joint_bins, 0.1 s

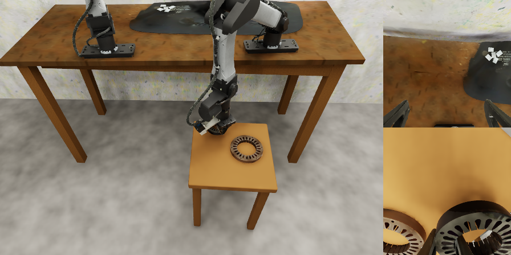R joints 136 151 56 3 -1 20, -202 -118 -241, 1 -3 -100, 90 43 0, 23. L joints 13 77 100 -85 7 10, 273 355 312, 46 -2 -89, 2 -100 3, 93. Camera -881 0 539, 67 0 -75, -2 -100 -2

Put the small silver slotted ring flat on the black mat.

128 128 128 128 128 128 0 128 128 128 128 128 128 255
